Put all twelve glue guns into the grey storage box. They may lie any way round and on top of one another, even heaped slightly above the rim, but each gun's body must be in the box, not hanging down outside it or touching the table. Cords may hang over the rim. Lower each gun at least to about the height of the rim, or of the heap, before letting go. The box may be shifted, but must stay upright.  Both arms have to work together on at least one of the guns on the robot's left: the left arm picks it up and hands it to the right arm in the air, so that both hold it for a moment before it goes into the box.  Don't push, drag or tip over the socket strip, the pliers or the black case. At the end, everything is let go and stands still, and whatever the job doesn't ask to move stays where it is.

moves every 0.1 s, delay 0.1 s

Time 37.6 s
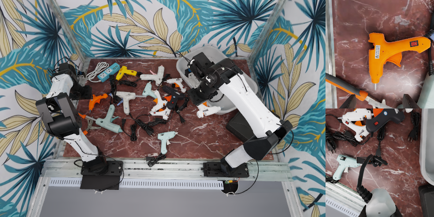C561 R531664353487597522588501547027 L390709383501598520600498507054

R509505586506540509490 L496525498494503501500
R515506591508543510490 L496521499495503501500
R524505591509544511490 L497520499496503501500
R530505590510545511490 L497520500496502501500
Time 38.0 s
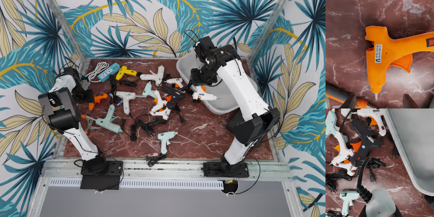C561 R536665378489594532599509509027 L389718382501599512600498505054

R539506587511544512490 L498517500
R544508585511543512490 L498516501
R551510581512542511490 L499515501
R555510579512542511490 L499514502
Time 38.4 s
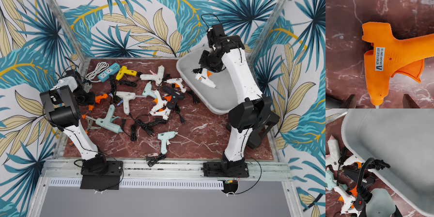C561 R550667403495590544591521466027 L388724382501600509600498504054

R561515573512540511490 L499514503
R565518568512540511490 L499513504
R558539554505534508490 L499513504
R549556545498529506490 L499513503
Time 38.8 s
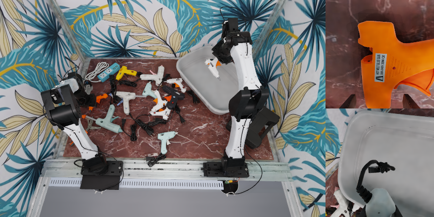C561 R571671423506586551567535434027 L388728382501600509600498504054

R528577528488519504490 L499509502
R511590515481510502490 L499505502
R495589497477505501490 L500503502
R487582485476502500490 L500503502
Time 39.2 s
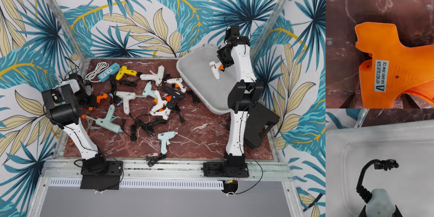C561 R581694431510591539550529419027 L388730382501600509600499504054

R478572477477501500490 L500503502
R472568473477499500490 L500503502
R475564474479499499490 L500503502
R482562474479500499490 L500503501
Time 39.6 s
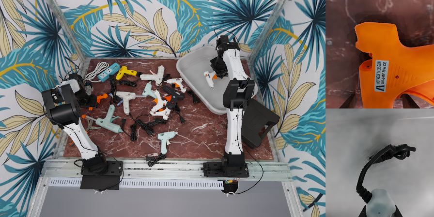C561 R575711428509597523550516415027 L388730382501600509600499504054

R491556476481501498490 L499503501
R495549479483501498490 L499503501
R496534485488500498490 L499503501
R496522489492499498490 L500503501
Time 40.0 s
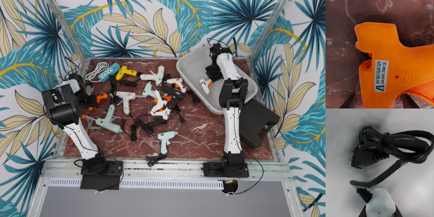C561 R572724424509599510549504413027 L388730382501600509600499504054

R496515490494499499490 L500503501
R497514491494499499490 L500503501
R497514491494499499490 L500503501
R497514491494499499490 L500503501
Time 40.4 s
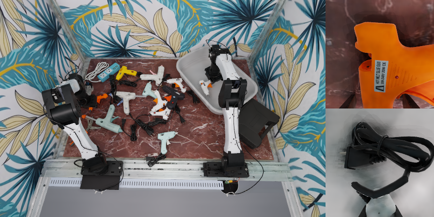C561 R571725423509599508549503413027 L388730382501600509600499504054

R498513492495499499490 L500502501
R499511494496499499490 L500503501
R500507496497499499490 L500502501
R501505497 L500503501
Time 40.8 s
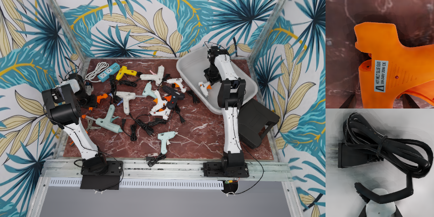C561 R570728422509599505549500413027 L388730382501600509600499504054

R501502498 L500503501
L500503501
L500502501
L500502501
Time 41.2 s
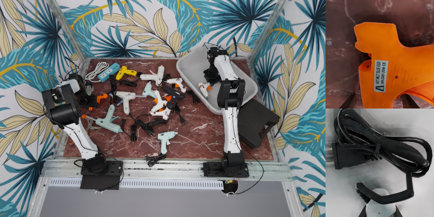C561 R570729421509600503549498413027 L388730382501600509600499504054

L500503501
L500503501
L500503501
R500499501501500500522 L500503501500500499460
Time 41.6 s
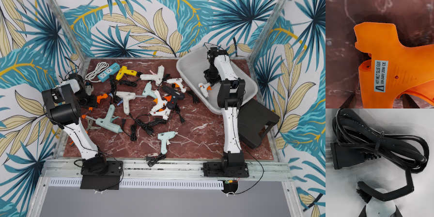C561 R571729421510599503549498413027 L388730382501600509600499504054

R500499501501500500522 L500502501500501499460
R500499501501500500519 L501503499499500499465
L501503498498500499471
L501503498498500499471
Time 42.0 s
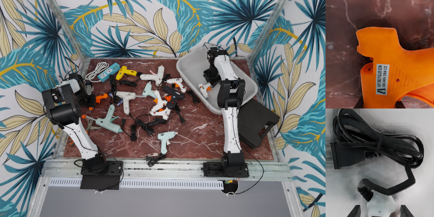C561 R571729421510599503549498413047 L388730383500600510600499503030

L501502498498500499471
R500486501503500500500 L501490498
R499473502506500500500 L501478498
R499450502511500500500 L500462499
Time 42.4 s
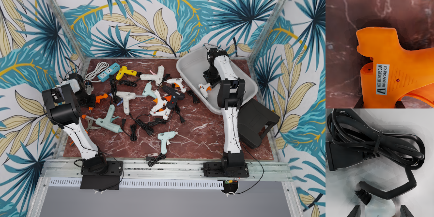C561 R571730420510599502549497413047 L388730383501600510600499503030

R498428505517500501500 L500447499
R498414508521500501500 L501425499
R498411509522501501500 L502407496
R491420503519501505509 L510393496507504500490
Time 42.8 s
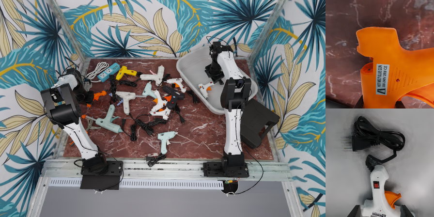C561 R570712420509599514550507414047 L387721384501600506600499502030

R485430495515501509509 L518386494511508499490
R468438481510501519505 L536399490518518498490
R454442468506500528500 L551414489524526496490
R440448457500499536500 L563434487528533497490
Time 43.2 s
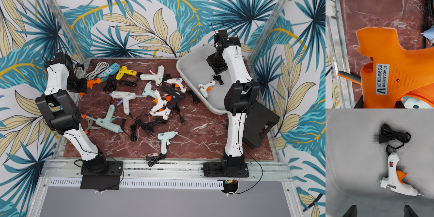C561 R565691418501596529549524416056 L389694386499598519600502493030

R432452452496498541500 L565447489531537497490
R427458450491497544500 L561455496534538499490
R425462448487497545500 L557456504538538500490
R424461447484496545500 L556455509540538501490
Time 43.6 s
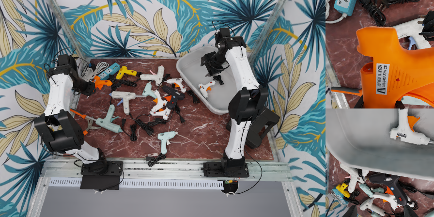C561 R547679404468591526539537416056 L407684381512591539592506460029

R423457446482495545500 L557452510542538501490
R425454448481494544500 L557449511544538502490
R429452449480494542500 L557447510545538502490
R443457460483495535500 L557446508546538503490
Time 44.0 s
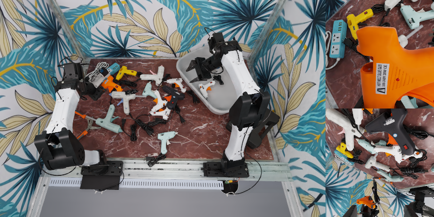C561 R524671389435575508529535411056 L423680381528576558572524435029

R456461470486496529500 L557444507546537504490
R474469484492498520500 L557443505547537504490
R486476492496499514500 L557442503548536504490
R494480496499500510500 L556442501549535504490
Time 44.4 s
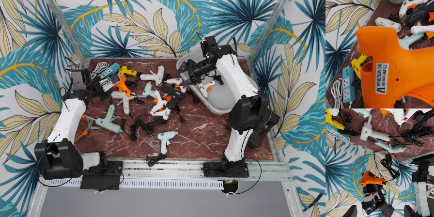C561 R512665380420559496525528407056 L439675383548556568545550426029

R496483496500499508500 L555441498550535504490
R497484496501499507500 L554439496551534504490
R498484496501499506500 L553439495552533504490
R499486497501500505500 L553443494551532504490
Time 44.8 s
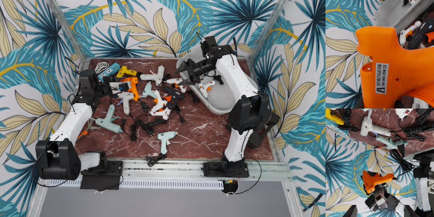C561 R510663380417556495524528407056 L455668384568532566520578441029

R500490498501500503500 L552447493551531503490
R500495500 L550447491552530503490
L549447488553529502490
R501502502 L548446486554528502490
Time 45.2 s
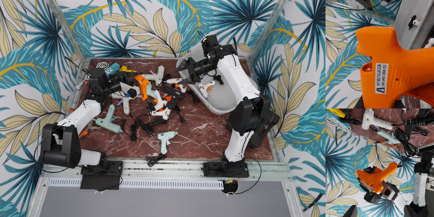C561 R510660379415553496524530408056 L471662385585512552503596473029

R500502502 L547442486555527501490
R500502502 L545438487556525499490
R500502501 L542439486556524498490
R500502501 L532448485547519497490
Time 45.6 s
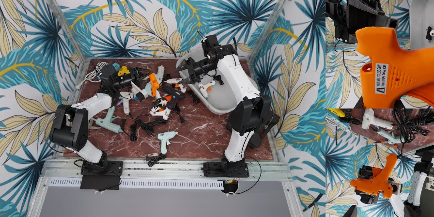C561 R510660379415553496524530408056 L486657384596496529500599516029

R500502501 L523455485538515497490
R500502501 L511462486526509497490
R500502501 L504466488518506498490
R500502501 L500471490512503498490
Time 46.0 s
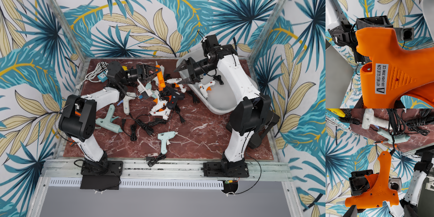C561 R510660379415553496524530408056 L494652383599488512505590544029

R501502501 L500473492508502498490
R501502501 L499474493507502498490
R500502501 L499475494506501498490
R500502501 L499477494505501498490
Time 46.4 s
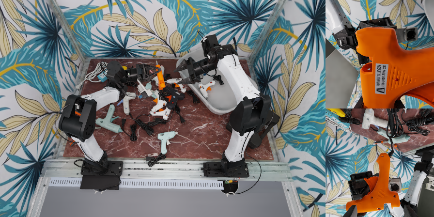C561 R510660379415553496524530408056 L494650382599487510506587549029

R500502501 L499482494503501498490
R500502501 L499486495
L499490496
L500495498
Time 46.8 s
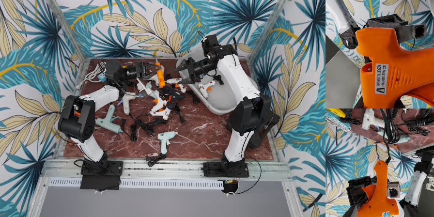C561 R510660379415553496524530408056 L494646381599486508508585552029

L500499499
hold
hold
hold
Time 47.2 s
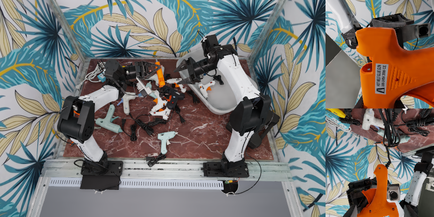C561 R510660379415553496524530408056 L494645380599485508509585552029

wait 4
R490504499
R480508497
R471512495
R466513493
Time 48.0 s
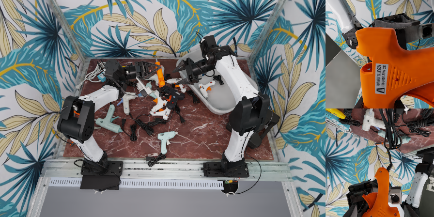C561 R507662379416553495524529407056 L494645380599485508509585552030

R469509496503500501500
R473506499504501501500
R477503500504502502500
R479503500504502502500
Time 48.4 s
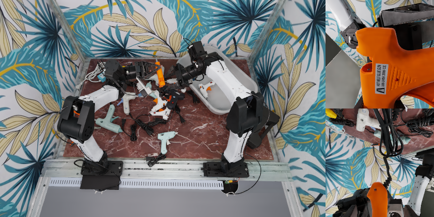C561 R497668378416554493525528407056 L494645380599485508509585552030

R486500500503501502500
R492496500503501501500
R497494500503501501460
R498495498503500501460
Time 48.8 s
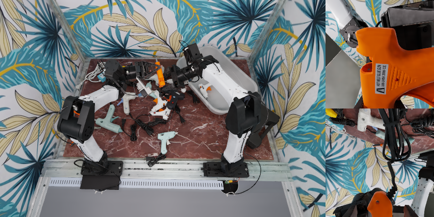C561 R493670378416554495524528407047 L494645380599485508509585552030

R498494497502500501463
R498494497502500501473
R498495497502500501473
R498495497502500501473
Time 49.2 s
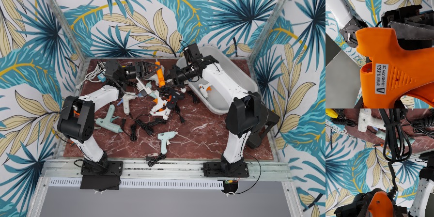C561 R493670378416554495523529407028 L494645380599485508509585552030

R498494498
R499495498
R499495498
R499495498 L500501502
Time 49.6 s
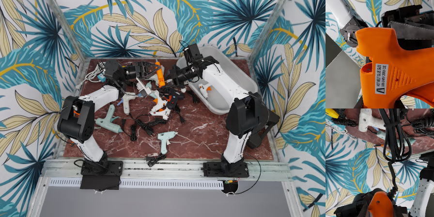C561 R493670378416554496523529407028 L494644380599485507509585552030

R499496498 L500502502
R499496498 L500502502
R499496499 L500502502
R499496499 L500502502
R499497499 L500502502
R499497499 L500502502
R499497499 L500502502
R499497499 L500501502
R499497499 L500501502
R499497499 L500501501
R499497499 L500501501
R500496498 L500501501500499501526
R501496498 L500501501500499501526
R501496498 L487504500500499500523
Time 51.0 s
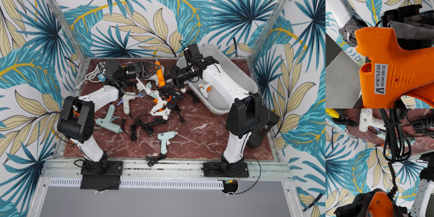C561 R493669378416554496523530407028 L494645381599485508508585551042

R504499502 L473503495
R514497506502501498490 L463506498494501498500
R524493510504501496490 L456507503486500498500
R530497519513501487490 L467508511473499496500
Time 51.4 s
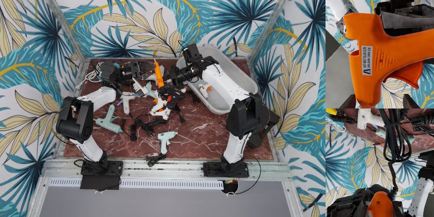C561 R493668377416554496524531408028 L487646382598484513508587549054

R534506529520503478490 L481506515465499494500
R537521534525503467490 L493508519458498493500
R540534538526504460490 L496511526453494492500
R546540541525503454490 L497514529451492491500
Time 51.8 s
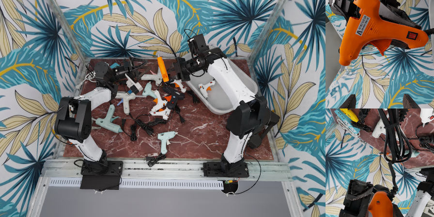C561 R500661384424564511528549418028 L480648389596485524511598517054

R550542541523502451490 L497512530452490490500
R556536539522501448490 L496512528453489489500
R561529536521500446490 L496514526454488489500
R565519532519499444490 L495517523454487489500
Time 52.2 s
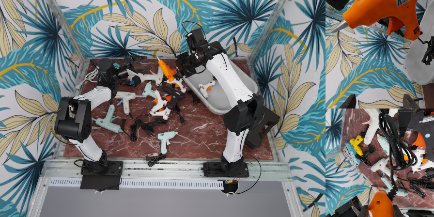C561 R510664394452581532548556432028 L479655399591495542520593470054

R568513530517499443490 L493518521455486489500
R569507526514499442490 L492520516456484489500
R571503523512500442490 L491521513457483489500
R562503517508501449490 L490522509458482490500
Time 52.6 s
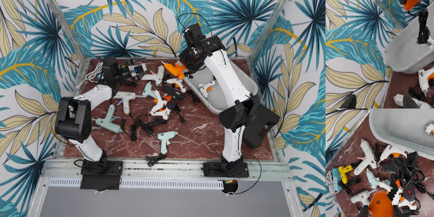C561 R524660401487585550572543446028 L476665406581513557535567435054

R553504513504502456490 L488523507459481490500
R539509510500503468490 L486524502460479490500
R529513509498504477490 L485525498460477490500
R522517507497504482490 L484525492461475492500
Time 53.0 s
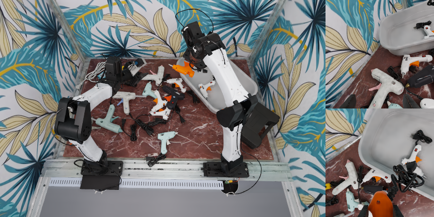C561 R534656403511581558583524450028 L472678409568536564555532423054

R519517506497504486490 L482524489462474493500
R517517506497504487490 L479523484464472494500
R516517506497504488490 L477524481465470495500
R514517506497504489490 L474524475467468497500
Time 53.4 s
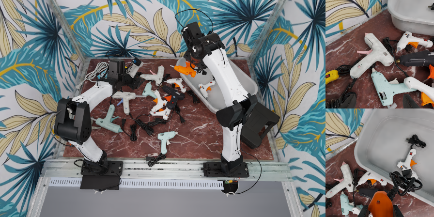C561 R536657403516580558585519450028 L464690405550562561577501436054

R512514504497504492490 L473523471468467499500
R510507503498503495490 L470519466470465502500
R507500501500502497490 L468517463471464504500
R504496500 L465512459474463507500
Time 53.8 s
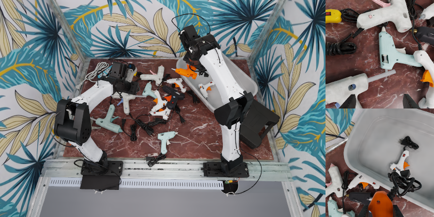C561 R538662404523581554585510448028 L455701395527584547594488468054

R502495500 L463510456475463509500
R501496500 L469504462481469509500
R500496500 L476499469486475507500
R500496500 L488495483493485503500
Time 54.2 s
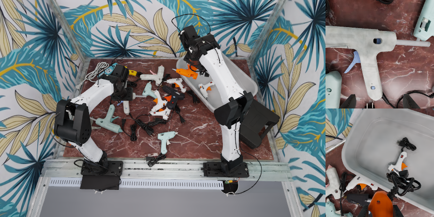C561 R539662405525580554585509447028 L443706382501596529600498503054

R499496500 L496493493498491500500
R499497500 L502492501502496498500
R499497500 L505491505503498497500
L506491506504499496500
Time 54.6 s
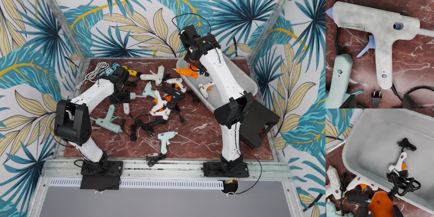C561 R539661405525580554584510447028 L440707378494597523599503513054

L506491506503500496500
L506492506503500496500
L506494505502500496500
L505498502501500497500
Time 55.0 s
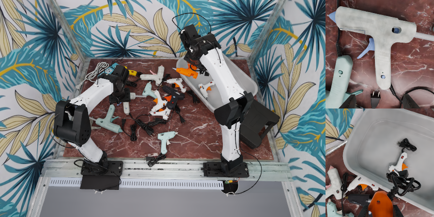C561 R539660405525580555584510447028 L440705379494597525599502514054

L504500501
L502501501
hold
hold
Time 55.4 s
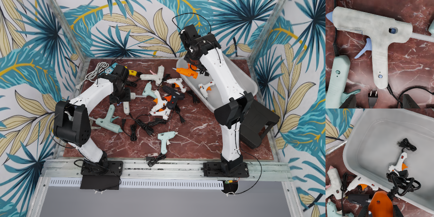C561 R539660405525580555584510447028 L441705379496597525599500514054

hold
hold
R502503511502501503490 L499514502496500500500
R505505523505503505490 L499527504491500499500
R513509546510505508490 L499534504489500499500
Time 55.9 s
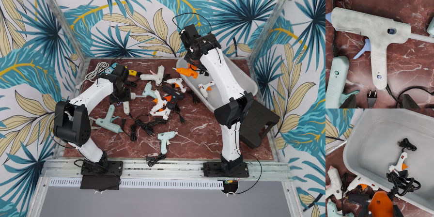C561 R540660405524580555584511447028 L441705379497597525599499514054

R517514564513507510490 L498537503488500499500
R524518578516507511490 L496532502490500499500
R526519585518506512490 L496527503492500499500
R532513584521505511490 L497526503493500499500
